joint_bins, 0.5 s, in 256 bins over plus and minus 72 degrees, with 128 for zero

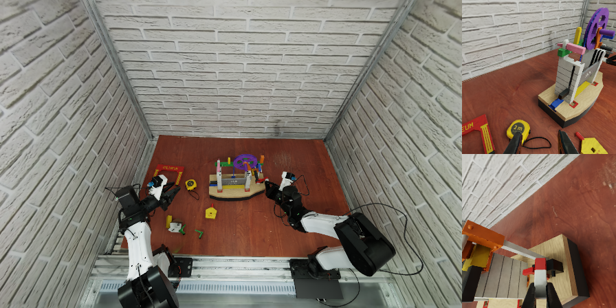R joints 29 82 21 41 5 47, 343 -134 115, 86 37 -35, 5 -74 -67, 10. L joints 32 52 29 -12 68 33, 267 286 209, 75 -63 -22, -64 -77 1, 34. Camera -107 56 915, 62 -1 -79, 1 -100 2

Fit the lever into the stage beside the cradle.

121 143 121 159 116 145 13 128 128 128 128 128 128 91
